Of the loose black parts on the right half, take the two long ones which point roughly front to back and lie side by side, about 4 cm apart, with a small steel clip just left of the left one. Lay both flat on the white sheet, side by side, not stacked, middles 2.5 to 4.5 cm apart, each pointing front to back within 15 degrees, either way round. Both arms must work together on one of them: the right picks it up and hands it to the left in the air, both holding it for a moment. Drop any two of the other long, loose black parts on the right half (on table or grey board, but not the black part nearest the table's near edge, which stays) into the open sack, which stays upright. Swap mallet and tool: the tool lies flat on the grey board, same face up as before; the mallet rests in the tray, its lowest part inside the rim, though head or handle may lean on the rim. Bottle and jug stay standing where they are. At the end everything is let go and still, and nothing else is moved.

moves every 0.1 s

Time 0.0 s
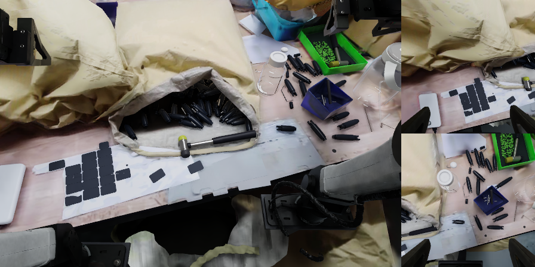C557 R577566357500590544600500500094 L423564331498588548600502500094

R501507505498501500460
R502514510496501500460
R505524521493502499460
R507529530492503498473
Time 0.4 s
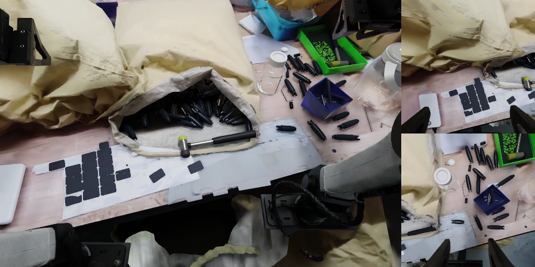C557 R578571360500592539600500500039 L423564331498588548600502500094

R506524528494503498483
R507523528495504498500
R508522529495505498500
R508526534493505498500
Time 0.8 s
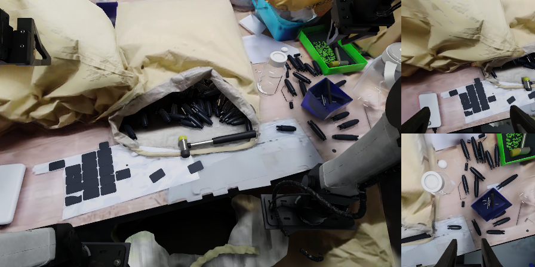C557 R580580368502595530600499498029 L423564331498588548600502500094

R506518528495504498500
R506517527495505497500
R506517525495505497500
R507524528492505497500
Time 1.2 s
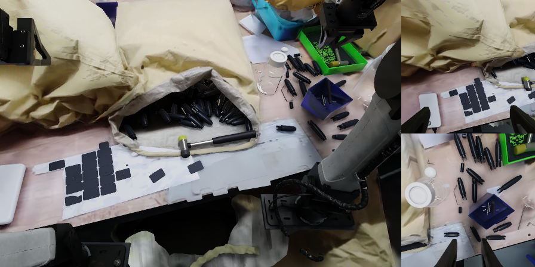C557 R581589376504598522600497496029 L423564331498588548600502500094

R506522522492504498500
R506524520491505498500
R506524519491505498500
R506529521488505498500
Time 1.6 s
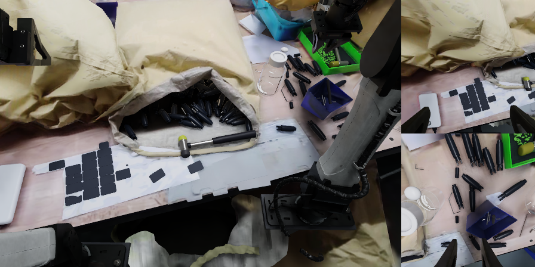C557 R584598384506599513600495493029 L423564331498588548600502500094

R504525513489504498500
R503528508488504498500
R503529503487504498500
R504530505486505498500
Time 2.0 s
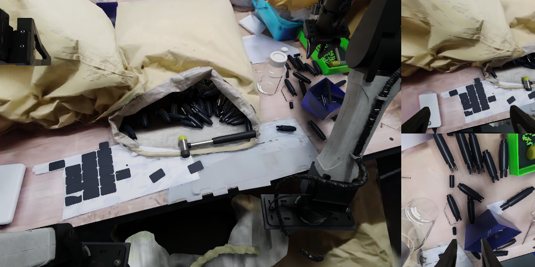C557 R585608391507600504599493491029 L423564331498588548600502500094

R503528501487504498500
R501525494489503498500
R500519490491503499500
R500517490493502499500
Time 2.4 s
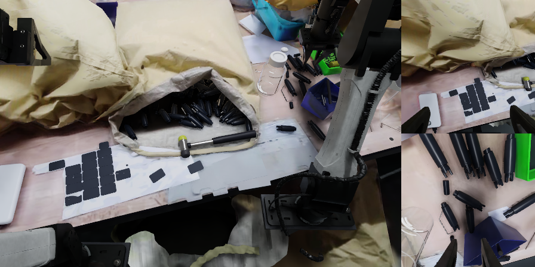C557 R586615392508600498599492490029 L423564331498588548600502500094

R500521490493502499500
R500522491493502499500
R501520494494502499500
R501518495495502499500
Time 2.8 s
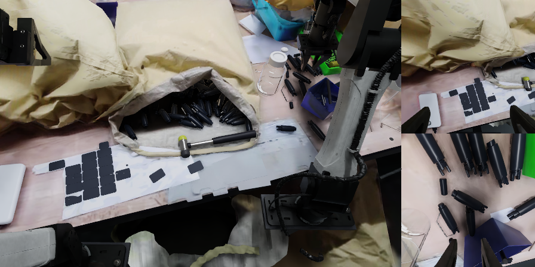C557 R586619391508600496599492490029 L423564331498588548600502500094

R501518494495502499500
R501518494495502499500
R501516494495502499500
R501513494495502499500
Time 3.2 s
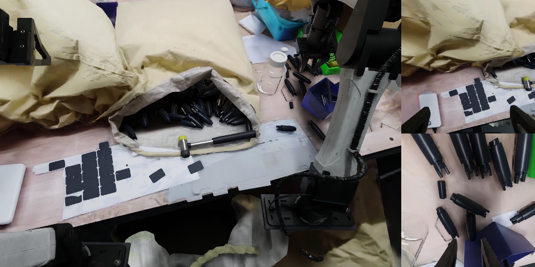C557 R586622391508600495599492490029 L423564331498588548600502500094

R501511493495502499500
R501510493495502499500
R501509492494502499500
R501509492494502499500
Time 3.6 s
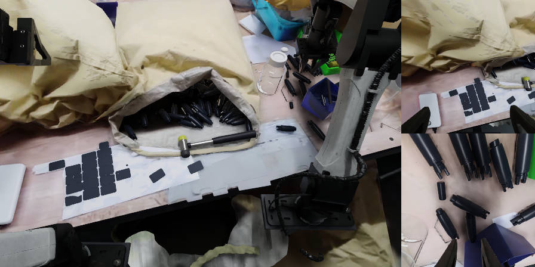C557 R586623392508600495599492490029 L423564331498588548600502500094

R501508492494502499500
R500507492495502499500
R500507492495502499500
R500507492495502499500
R500506492495502499500
R501506492495502499500
R500506492495502499500
R500506493495502499500
R501506493495502499500
R500506493495502499500
R500506492495502499500
R501509491494502498500
R501512490493502498500
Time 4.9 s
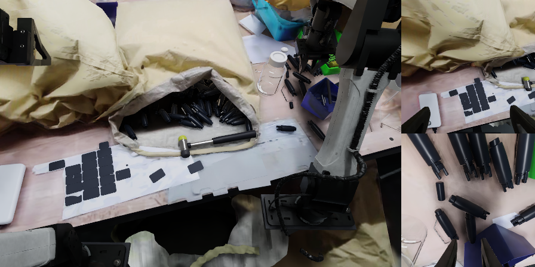C557 R587623391508600495599491490029 L423564331498588548600502500094

R501512490492502498500
R500515489492502498500
R500516488491502498500
R499515488491502497500
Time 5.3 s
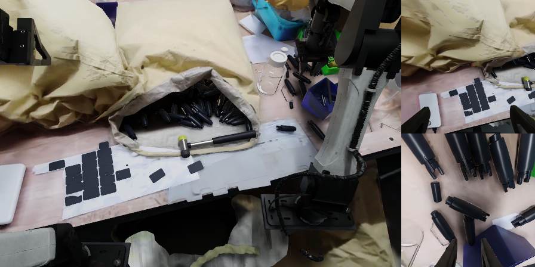C557 R587625391509599493599490490029 L423564331498588548600502500094

R499516488491502497500
R499514488491502498500
R499511488492502498500
R499508489493502499500
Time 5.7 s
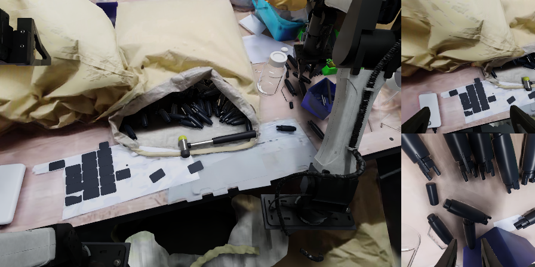C557 R587627391510599490599489489029 L423564331498588548600502500094

R499507489493501499500
R499506489493501499500
R499506489493501499500
R499506489493501499500
R499506489493501499500
R499506489493501499500
R498505490494501499500
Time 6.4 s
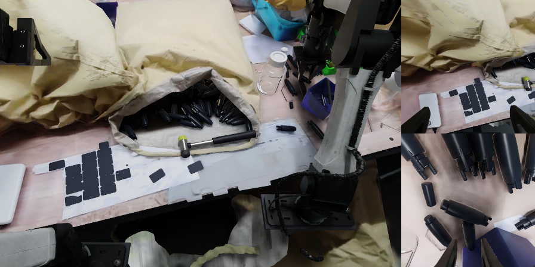C557 R587629390511599488599488489029 L423564331498588548600502500094

R498502492496501499500
R499499495
R499499495
R500499495
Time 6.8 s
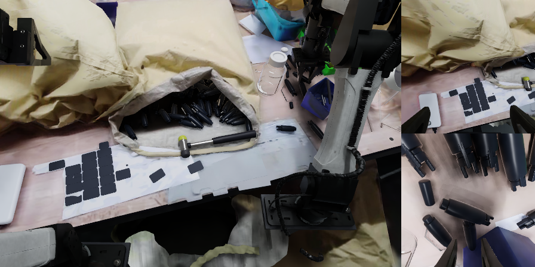C557 R587629389512598486599487489029 L423564331498588548600502500094

R499499495
R499499495
R499499495
R499499495
R499499495
R499499495
R499499496
R500498497
R500497498
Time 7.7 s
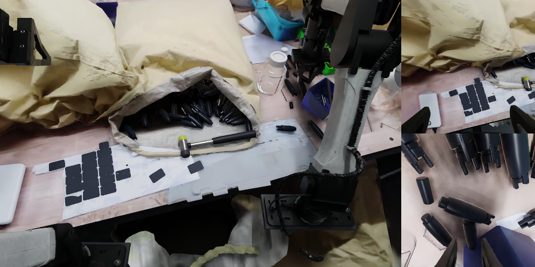C557 R587629388511598485599487489029 L423564331498588548600502500094

R500498499
R500498499
R500498499
R500498499
R500498499
R500498499
R500498499
R500498499
R500497500
R500497500
R500497500
R500497501
R500497501
R501503500
R502507500
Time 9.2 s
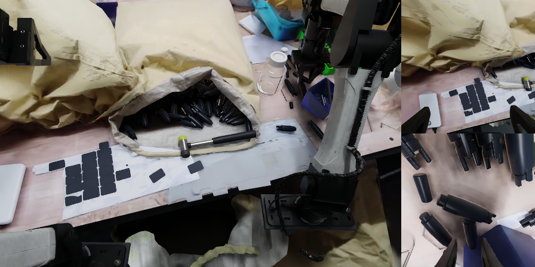C557 R587630387511598483599487489029 L423564331498588548600502500094

R502510500
R503508505
R504507508504500500500
R505507510505500500500
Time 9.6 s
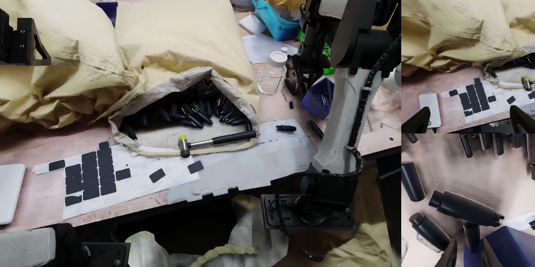C557 R586633385511597480599487490029 L423564331498588548600502500094

R505508510505500500500
R505510508505500500500
R504508509505500500500
R504505510505500500500
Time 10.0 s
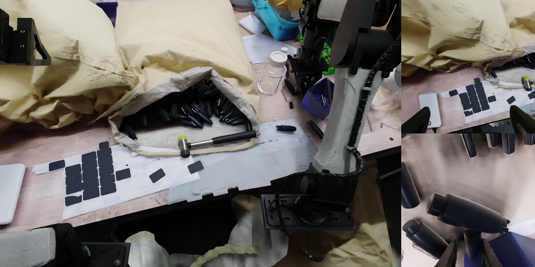C557 R586636384511597480599487490029 L423564331498588548600502500094

R504501511505500500500
R504501511505500500500
R503500510504500500500
R503500510504500500500
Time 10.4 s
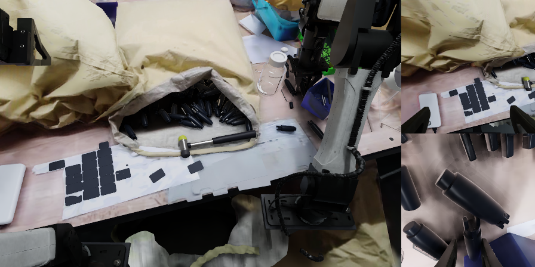C557 R586636385511598481599487490029 L423564331498588548600502500094

R504500510504500500500
R504500510504500500500
R504500510504500500500
R503500510504500500500
R504500510504500500500
R503500510504500500500
R503500510504500500500
R503500510504500500500
R503500509504500500500
R503500509504500500500
R503500508504500500500
R503500507
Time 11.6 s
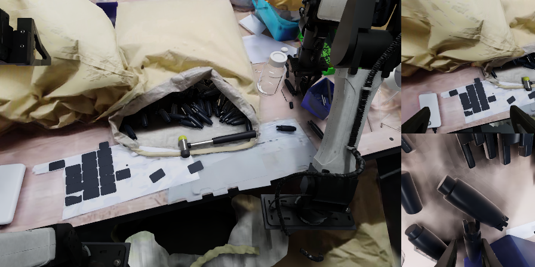C557 R586636385511598482599487489029 L423564331498588548600502500094

R503500506
R503500505
R503500505
R502499504
R502500504
R502500504
R502500504502500500495
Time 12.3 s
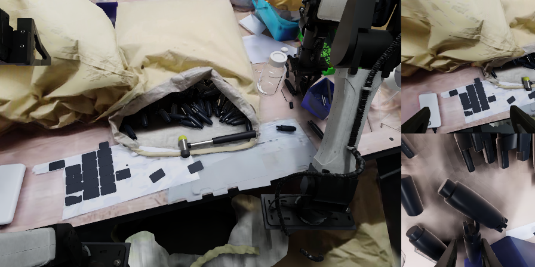C557 R586636386511598483599487489028 L423564331498588548600502500094

R502500504502500500495
R502499504502500500495
R502499504502500500495
R502500504502500500495
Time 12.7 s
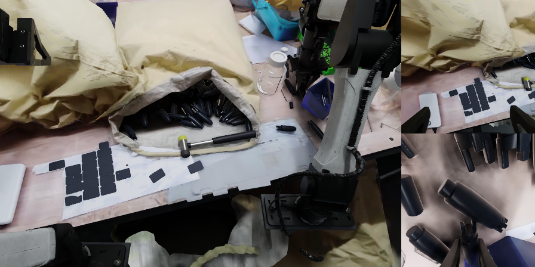C557 R586636386511598483599487489020 L423564331498588548600502500094

R502499504502500500495
R502500504502500500495
R502499504502500500495
R502500504502500500495
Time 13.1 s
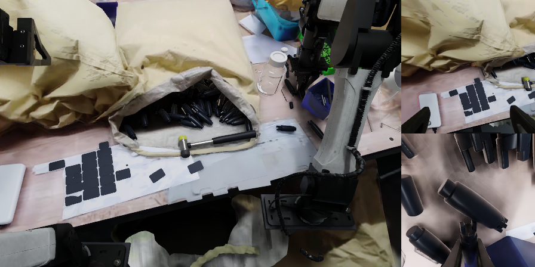C557 R586636386511598483599487489017 L423564331498588548600502500094

R502500504502500500495
R502487506505500500508
R501474508509500499500
R500472508509500499500
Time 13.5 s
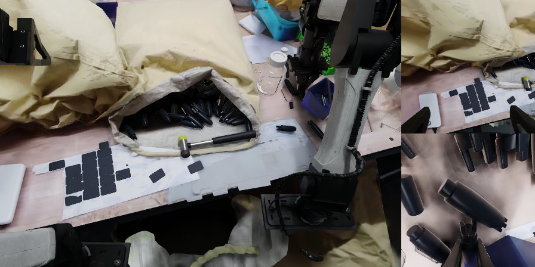C557 R586635386511598484599487489017 L423564331498588548600502500094

R498470507508500499500
R498472505507500500500
R499474504505500500500
R499470503504500500500
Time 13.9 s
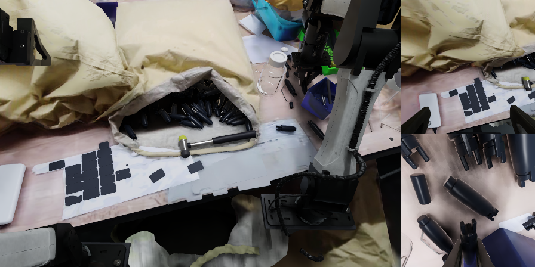C557 R587631387512598487598487489017 L423564331498588548600502500094

R499464503504500500500
R500459503502500500500
R500457502500500501500
R500464501497500501500
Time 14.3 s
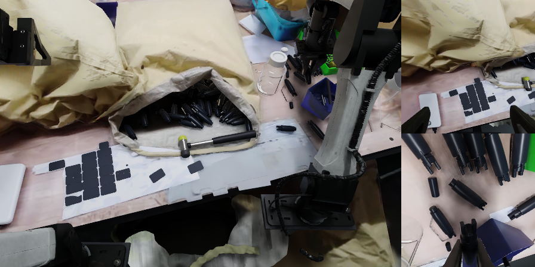C557 R587621391513599491598486488017 L423564331498588548600502500094

R500478497493500502500
R499499491491500502500
R499512489490500502500
R498514489493500502500
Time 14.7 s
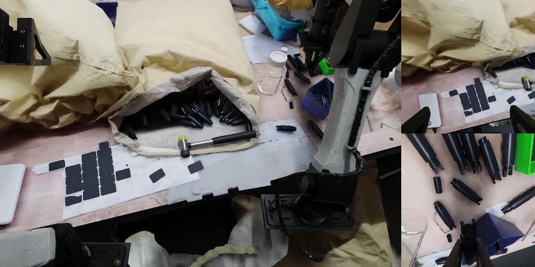C557 R587617391512599489598487488017 L423564331498588548600502500094

R499514492495500501500
R499515494496500501500
R500514498
R500512501
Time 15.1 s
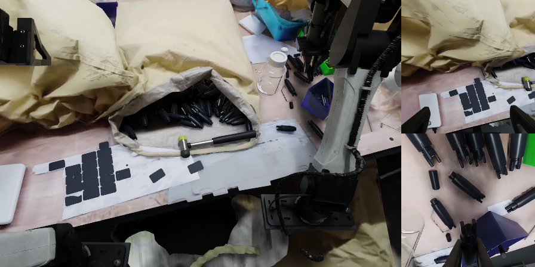C557 R587620389512598485599487489017 L423564331498588548600502500094

R500510502
R500508502
R501507502
R501507501
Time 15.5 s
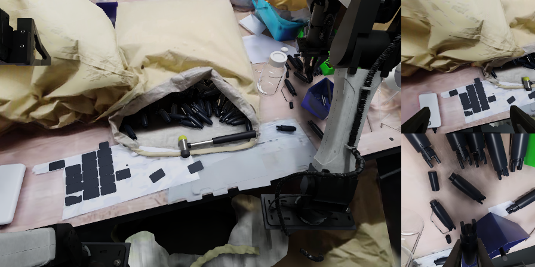C557 R587621389512598485599487489017 L423564331498588548600502500094

R500506501
R500506501
R500506501
R501506501
R500506501
R500506501
R500506501
R501506501
R500506501
R500505502
R500505502
R500505501
R500505501
R500505501
R500504501
R500504501
R500504501
R500504501
R500504501
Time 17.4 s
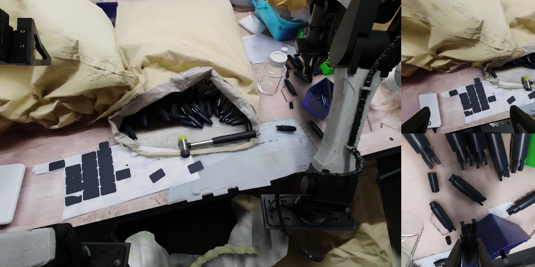C557 R587621389512598485598487489017 L423564331498588548600502500094

R500504501
R499503501
hold
hold
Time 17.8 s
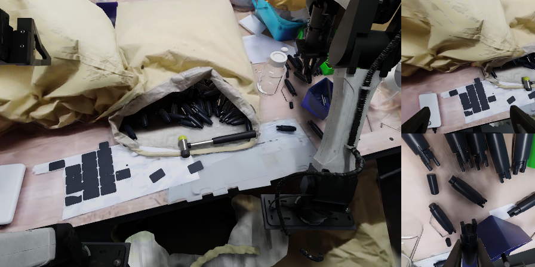C557 R587622390512598485599487489017 L423564331498588548600502500094

hold
hold
R499476498503500500490
R499451496507500499490
R495442484508499499484
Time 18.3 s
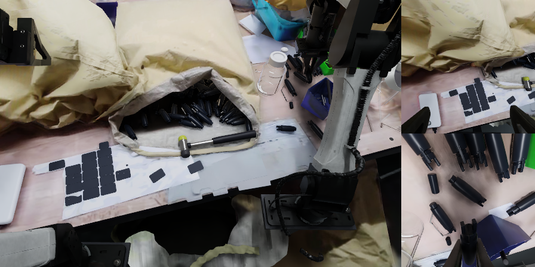C557 R587620390512598486598487489017 L423564331498588548600502500094

R491436472509499499484
R485442460507499500484
R480454455504499501490
R476468457502499502490
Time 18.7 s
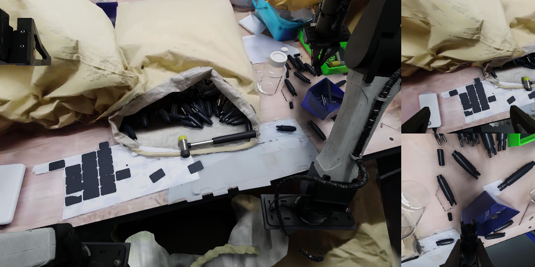C557 R584606380513599492598486489017 L423564331498588548600502500094

R471476458501499503490
R469477460502500504490
R468475461504501504490
R474477471504502504490
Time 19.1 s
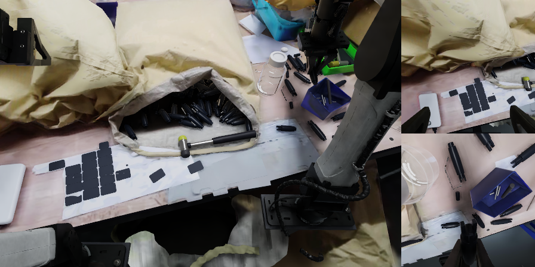C557 R576603368512599491599487492017 L423564331498588548600502500094

R473480471504502504490
R469484469503502504490
R464486463503501504490
R471485473504502504490
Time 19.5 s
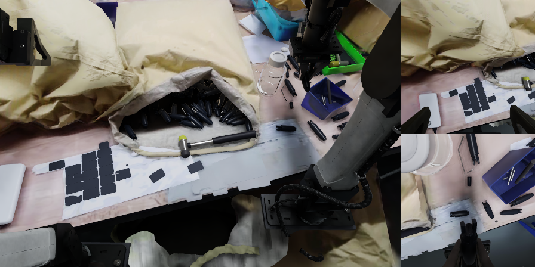C557 R567601360511599493599488493017 L423564331498588548600502500094

R471486474504502504490
R469489473503503504490
R463491467502502504490
R470490474503502505490
